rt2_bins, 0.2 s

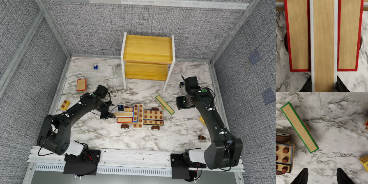R 287 -254 160, 24 5 -97, 17 -98 -1, 46. L 236 141 72, -2 -49 -87, -100 0 2, 31. Camera -91 0 981, 48 0 -88, 4 -100 2

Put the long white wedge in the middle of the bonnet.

0 128 128 128 128 128 128 129 128 129 128 128 128 128 128
